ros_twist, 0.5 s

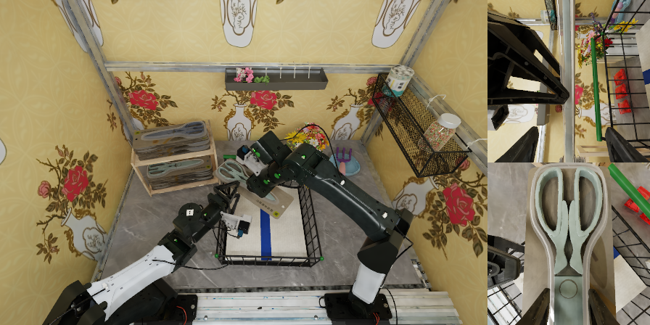R 292 21 273, 33 39 -86, 75 -66 -1, 38. L 277 78 257, 75 -66 -1, -1 1 -100, 67. Camera -127 57 884, 64 0 -77, -1 -100 0

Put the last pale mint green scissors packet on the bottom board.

right_twist: {linear: {x: 0.000, y: 0.000, z: 0.000}, angular: {x: 0.00, y: 0.00, z: 0.00}}
right_gripper: {position: 0.000}
left_twist: {linear: {x: 0.000, y: -0.001, z: 0.001}, angular: {x: 0.00, y: 0.01, z: 0.00}}
left_gripper: {position: 0.000}
